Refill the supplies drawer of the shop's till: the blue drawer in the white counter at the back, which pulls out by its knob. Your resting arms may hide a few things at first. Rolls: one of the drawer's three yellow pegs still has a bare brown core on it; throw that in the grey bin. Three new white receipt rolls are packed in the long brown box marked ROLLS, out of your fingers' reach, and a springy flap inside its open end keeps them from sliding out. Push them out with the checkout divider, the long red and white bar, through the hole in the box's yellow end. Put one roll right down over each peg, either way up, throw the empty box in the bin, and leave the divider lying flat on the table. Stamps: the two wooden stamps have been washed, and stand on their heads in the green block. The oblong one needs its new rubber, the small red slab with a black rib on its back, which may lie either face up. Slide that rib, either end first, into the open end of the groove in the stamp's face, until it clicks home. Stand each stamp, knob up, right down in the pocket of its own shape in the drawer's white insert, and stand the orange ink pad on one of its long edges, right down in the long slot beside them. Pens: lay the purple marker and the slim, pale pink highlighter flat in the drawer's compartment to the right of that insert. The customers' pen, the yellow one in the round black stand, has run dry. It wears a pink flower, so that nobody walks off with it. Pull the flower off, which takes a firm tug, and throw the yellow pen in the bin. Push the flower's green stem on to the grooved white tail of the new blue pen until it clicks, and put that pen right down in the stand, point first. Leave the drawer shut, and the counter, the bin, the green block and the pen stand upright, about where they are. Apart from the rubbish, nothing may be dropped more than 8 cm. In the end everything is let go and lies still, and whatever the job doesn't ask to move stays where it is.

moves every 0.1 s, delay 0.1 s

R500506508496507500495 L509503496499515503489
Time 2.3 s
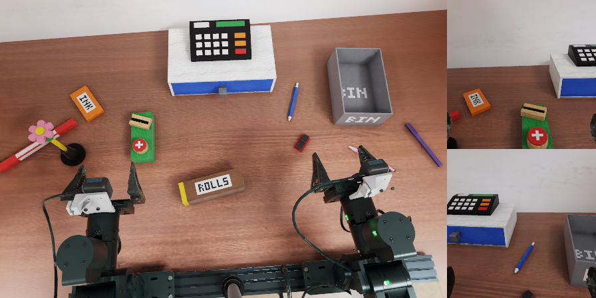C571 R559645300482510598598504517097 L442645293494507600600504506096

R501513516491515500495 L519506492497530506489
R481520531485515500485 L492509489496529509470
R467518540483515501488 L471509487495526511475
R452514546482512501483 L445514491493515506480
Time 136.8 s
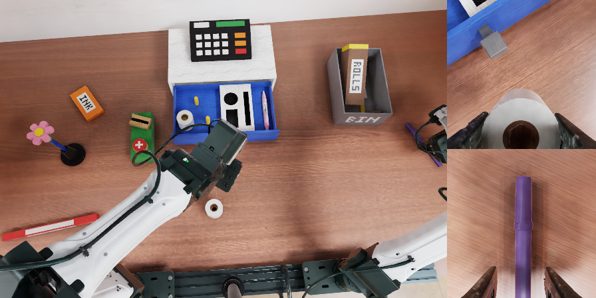C571 R638693321482593532588500548034 L500665304521590537589498454043

R499503503 L476488570498486501490
R500500503 L475497571497485501490
R499500503 L475502572498484500490
R499500503 L475511571498484500490
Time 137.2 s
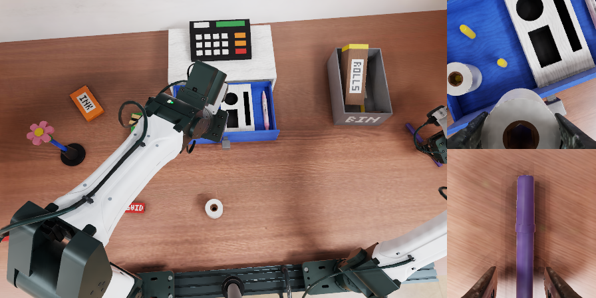C571 R638693321482593532588501548034 L492660329514590540596499471043

R499500503 L475519570498484500490
R500500502 L479530554497488501490
L483538538497491501490
L488537522498495501490
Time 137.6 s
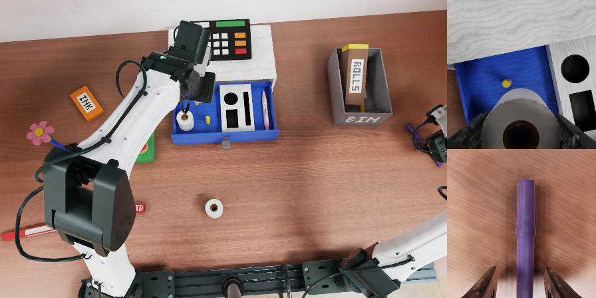C571 R638694321482593532588500548034 L485667348509591541599497485043

L492531516
L493524510
L493523505498499501490
L494521502
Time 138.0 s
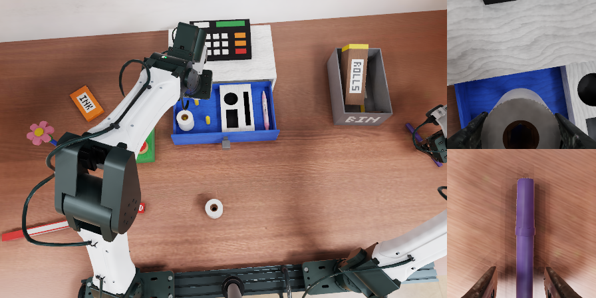C571 R638694321483593531588500548034 L484670353509590544599497487043

L494521499497500502490
L495521498496500502490
L495522496495500502490
L495522496495500502490
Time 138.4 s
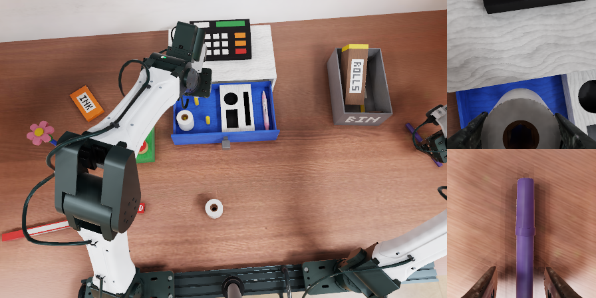C571 R638694321483593531588500548034 L484670354509589545599496487043

L495522496495500502490
L495519496496500502490
L497512497497501501490
L499504499
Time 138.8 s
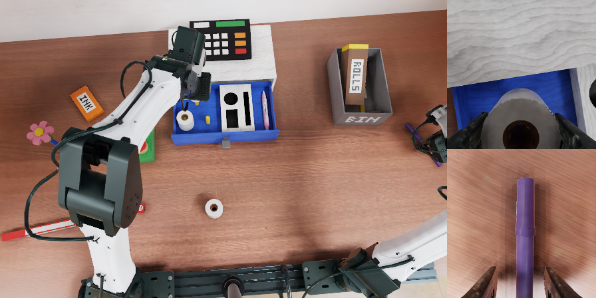C571 R638694321483593531588500548034 L483676353507591541599497488043

hold
hold
hold
L500502500
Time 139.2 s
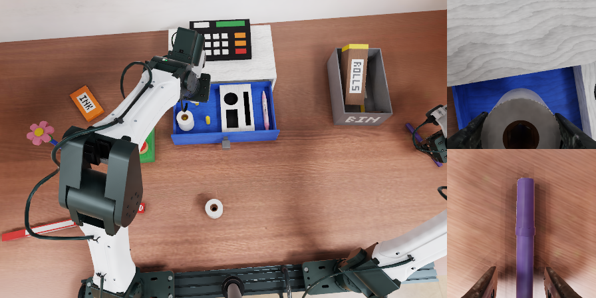C571 R638694321483593531588500548034 L483676353507591541599498487043

L500504500499500500490
L499509498498500501490
L499513497497500501490
L499515496496500501490
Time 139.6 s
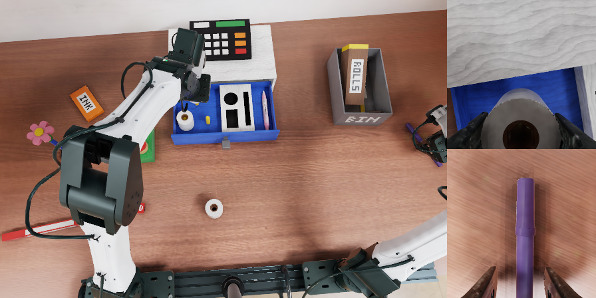C571 R638694321483593531588500548034 L483677353507591540599498487043

L499517496496500501490
L499517496496500501490
L499517495496500501490
L499518495495500502490
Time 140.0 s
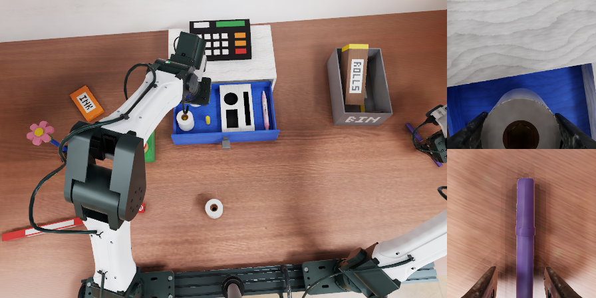C571 R638694321483593531588500548034 L483681353507592538599498487043

L498519494495500502490
L499516495496500502490
L500512495496500502490
L502509498499500501490
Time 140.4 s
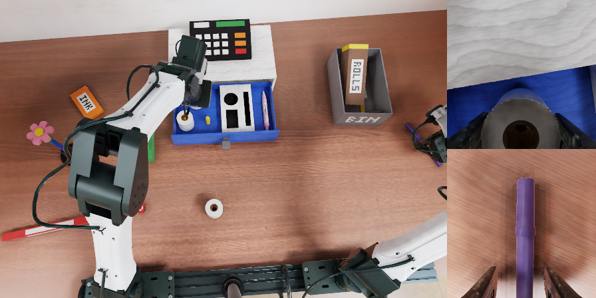C571 R638694321483593531588500548034 L483685352506593536599499487043

L504506502501500501490
L504505501
L503503501
L502502501
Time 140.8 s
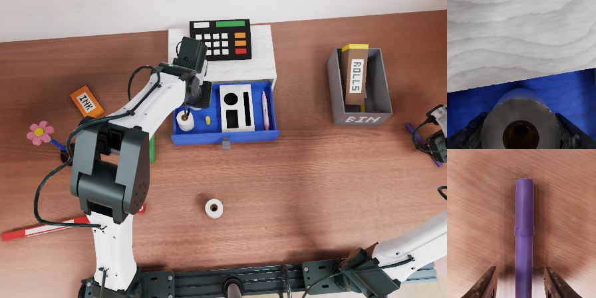C571 R638694321483593531588500548034 L483686353506593536599499487043

L501502501
L501502501
L501502501
L501501501
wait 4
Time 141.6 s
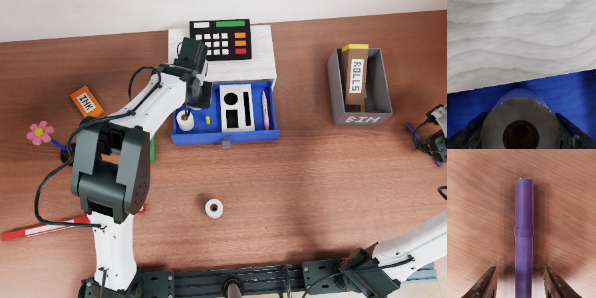C571 R638694321483593531588500548034 L483686353505593536599500487044

hold
hold
hold
R500500500500500500466
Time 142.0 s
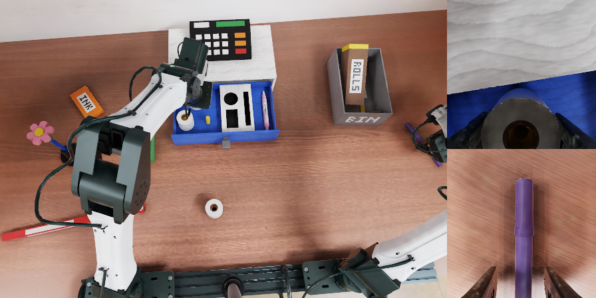C571 R638694321483593531588500548034 L483686353505593536599500487044

R500500500500500500466
R500500500500500500489
R500500500500500500490
R500500500500500500490
R500500500500500500490
R500491500
R500482501
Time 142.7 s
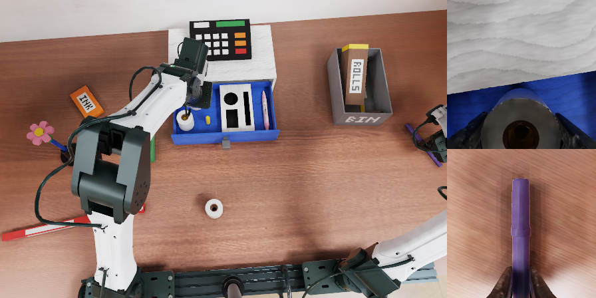C571 R638693321483593531588500548011 L483686353505593537599500487044

R492461502500501500490 L501500500499500500514
R486443504501502500490 L501500500500500500511
R473427508502504499490 L501490500501500499510
R466417512503506497490 L500477500503500499500
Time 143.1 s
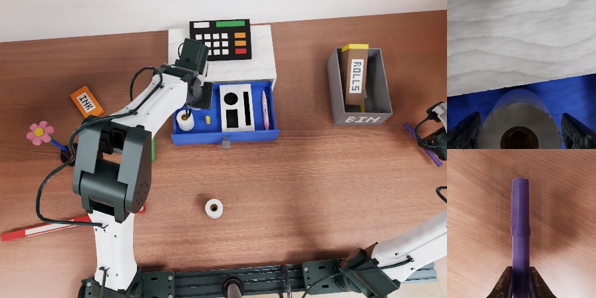C571 R632684321478594528588506548011 L483688353505593536599500487054

R452427514501508497490 L500461500505500498500
R442442512499510498490 L500446500508500498500
R432461510497511500490 L506439484509514497505
R424475505494512502490 L512438467511528497505
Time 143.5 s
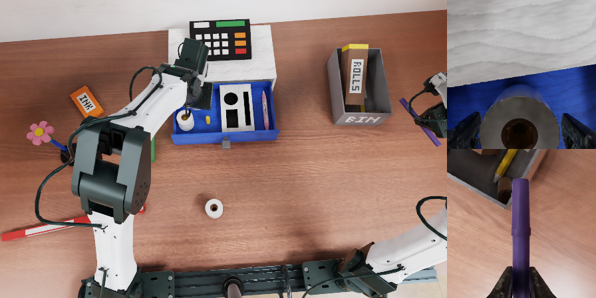C571 R614663329482594530589502546011 L483683352505593538599500486056

R420483502492513502490 L516451441509542499511
R421485501492514502490 L520466423506550500509
R424486501493516501490 L520478413505552501509
R426487501493518500490 L520481413506552499505
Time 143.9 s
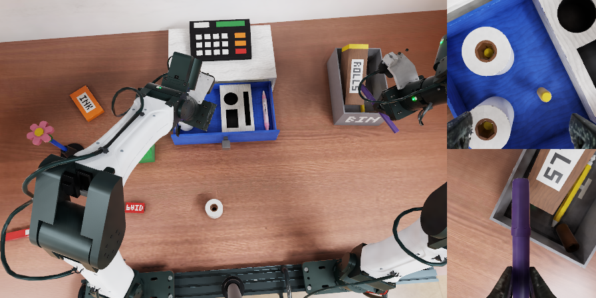C571 R585658334481595526591507542011 L486675329520591536586502448069

R428493501492521498490 L519484414508551498500
R431496504492524497490 L519487414509550497500
R433500510494528495490 L518492414509549496500
R435508514494531494490 L517495414509548495500
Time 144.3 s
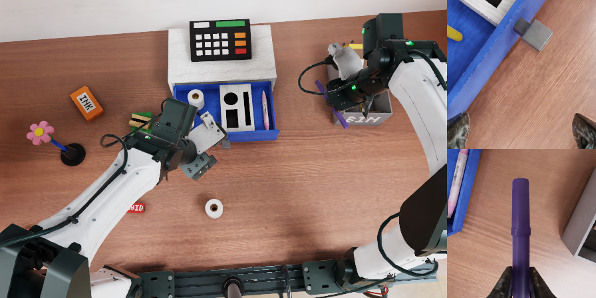C571 R556657337485597521595508530011 L489674300534590526552504415071

R433519512491531493490 L515498421508542494500
R433522512491530492490 L513499427507537494500
R445518512494522493490 L509498451504524495500
R457513509496513493490 L505496471502513496500
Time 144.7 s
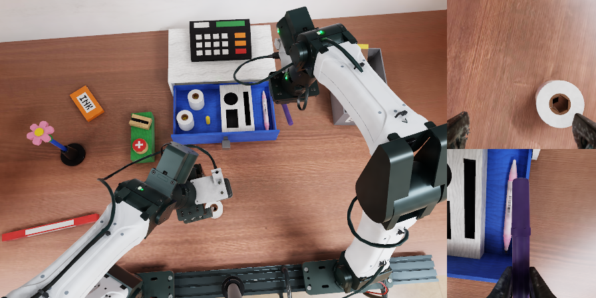C571 R530665341494599511599505511011 L492676277545588516518509402071

R481504506499508495490 L502495486500506497500
R498498506501506496490 L501495489500504497500
R507496503502505497490 L501494491500504497500
R508496503502504497490 L501494491500504497500
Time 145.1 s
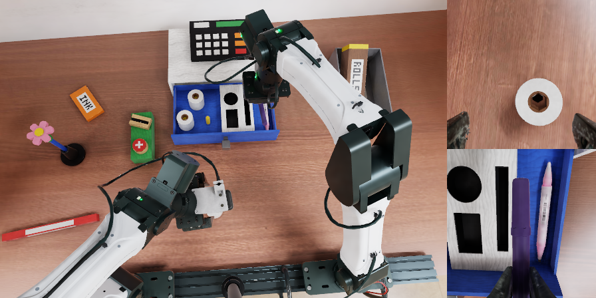C571 R523667342497600509600503506011 L492676276545588516515510402071

R508498502501503497490 L501494491500504497500
R508498502501503498490 L501494491500503497500
R506498502501502498490 L502495493500503497500
R505498501 L501498495
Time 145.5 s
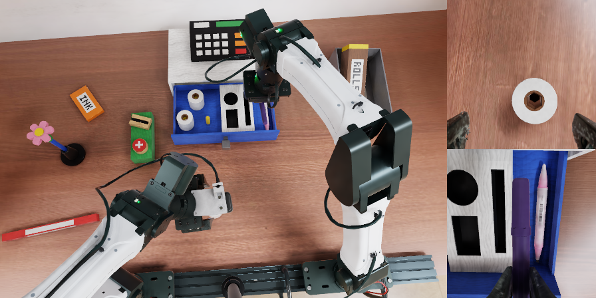C571 R524667342499600510600501505011 L492675275547587515514510401071

R504498501 L501500497
R503498500
R502498500
hold
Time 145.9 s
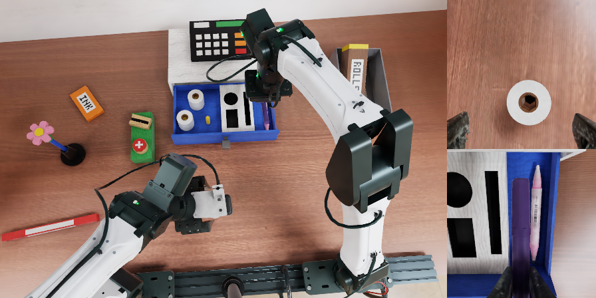C571 R525667342500600510600500504011 L492675274548586514512509401071

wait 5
R501503501 L500506500499500501500
R502508502499500501490 L502511500497500502500
R503518503498500502490 L504523500495501504500
R503528503497500502490 L507532501493502506500
R503537501497499501490 L506534499492502507500
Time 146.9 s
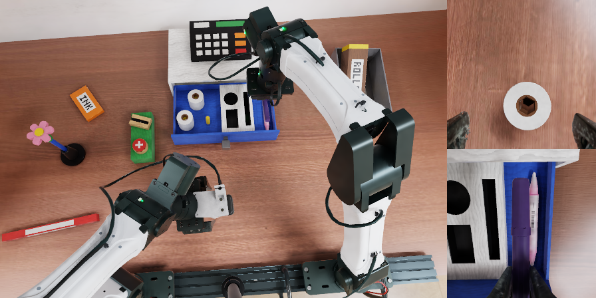C571 R526668345499599513600501502011 L494680274547588510510506401071

R502542499498498500490 L505531499493501506500
R499542498499497500490 L504523502496500504500
R498540497501497499490 L502518503497500504500
R499536497503498499490 L501512502498499503500
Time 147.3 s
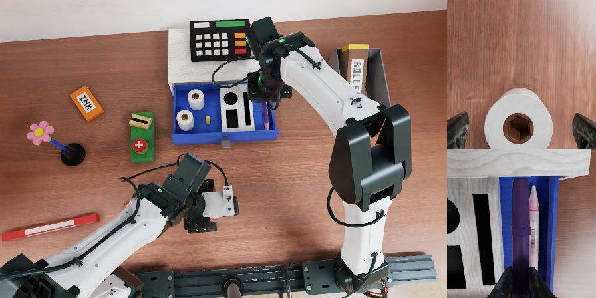C571 R526677347497598517600503502011 L495687273543590503508499400071

R500532497505498498490 L501508503
R501526495508498498490 L501504504
R500519495510499499490 L500504504
R498510494509498499490 L500504503
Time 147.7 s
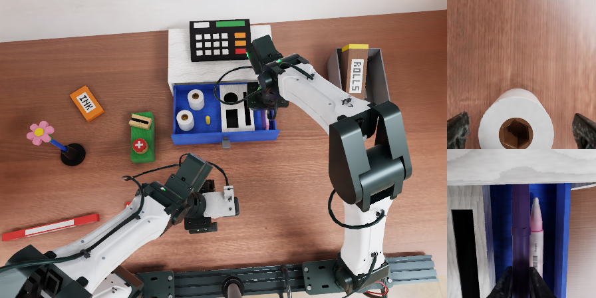C571 R527688349497597526600503502011 L495688273542591502507499400071

R496502495508498500490 L500504503
R496498496506498500490 L500503503
R498498495503499499490 L500502503
R498497495 L500501503
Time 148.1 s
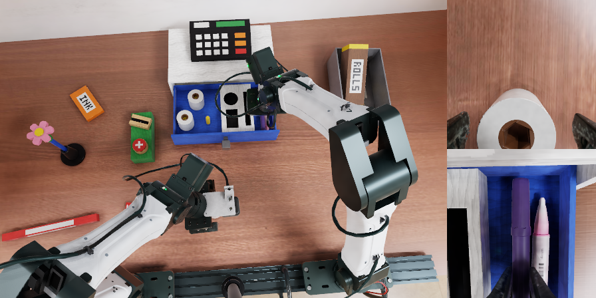C571 R527689349497595532600503502011 L495689273541591502508498400071

R497497496 L501500503
R496497496 L501499502
R496497496 L501498502
R497497497 L501498502
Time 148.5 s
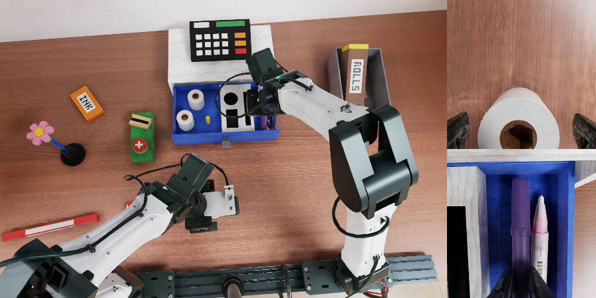C571 R526688348497595532600502503011 L495690273541591502509498400071

R498498498 L501498502
L501498502
L501498502
L501498502
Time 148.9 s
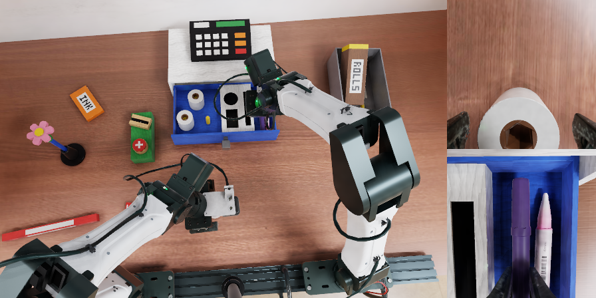C571 R526688347497594533600502504011 L495689273541591502509499400071

L501498502
L501498501
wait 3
L500499500501500500460
L500499500501500500460
L500500500500500500460
L500500500500500500460
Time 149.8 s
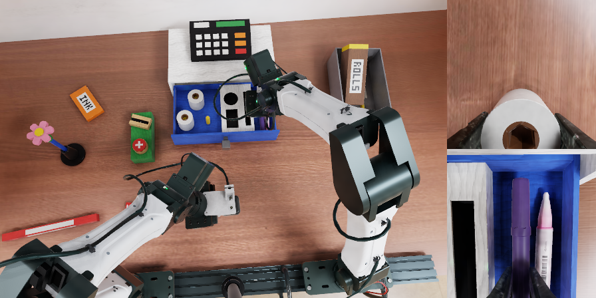C571 R526688347497594533600502503011 L495689273541591502509499400043

L500499500500500500460
L501499500500500500460
R500500500500500500514 L499489504500496500490
L498478507499492501490
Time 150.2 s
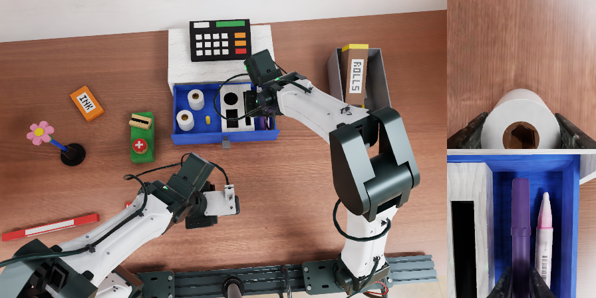C571 R526688347497594533600502503013 L495689273540592502509498400043

R500500500500500500507 L496465526499477502490
L496458545500464503490
R500492500 L494457558500455504490
R501485501 L490459563499450505490
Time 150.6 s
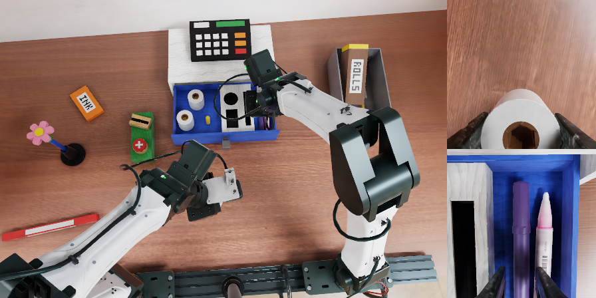C571 R526688347497594533600502503021 L496676283536593511533498406043

R502468501 L488468563498448505490
R502454505 L486476562497447504490
R512443504507501505500 L485485560498447503490
R523440499510502508500 L485489561500447502490
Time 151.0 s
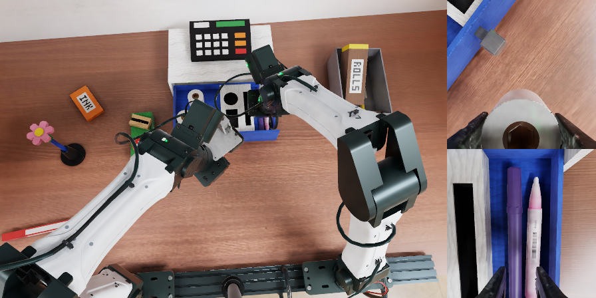C571 R527681344498595530600501503021 L496665301527593524569499428043

R535451488509503508500 L485498561502448501490
R541467483507504507500 L485504561503448500490
R526488486502501505500 L485509560503450499490
R511500492499499503500 L486511560504452499490
